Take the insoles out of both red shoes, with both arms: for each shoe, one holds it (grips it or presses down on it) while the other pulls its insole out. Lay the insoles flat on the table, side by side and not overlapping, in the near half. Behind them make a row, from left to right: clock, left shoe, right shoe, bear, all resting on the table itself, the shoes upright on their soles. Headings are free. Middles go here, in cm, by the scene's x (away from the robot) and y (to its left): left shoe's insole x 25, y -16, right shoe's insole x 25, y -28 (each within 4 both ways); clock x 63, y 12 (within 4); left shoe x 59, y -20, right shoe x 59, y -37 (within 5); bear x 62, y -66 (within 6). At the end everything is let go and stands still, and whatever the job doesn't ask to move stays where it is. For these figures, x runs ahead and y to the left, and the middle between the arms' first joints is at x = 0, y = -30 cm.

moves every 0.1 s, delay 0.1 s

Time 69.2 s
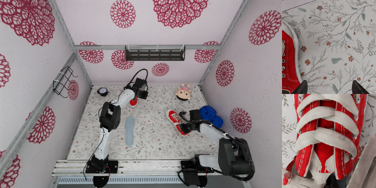C550 R580716342479592533589505545007 L509694405538578549586489450056

R505503499499498496493 L539490476503521495490
R505503499499498496493 L540490474502521495490
R505503499499498496493 L537490475502520495494
R505503499499498496493 L539491474502521494489
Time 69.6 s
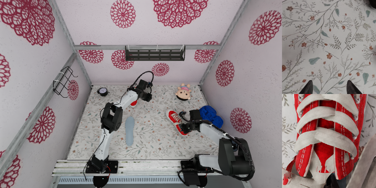C550 R580716342479592533589505545007 L521694397549577540575485436046

R505503499499498496493 L540492473502521494489
R505503499499498496493 L537493475502520495494
R505503499499498496493 L539494474501521495489
R505503499499498496493 L540496473501522495489
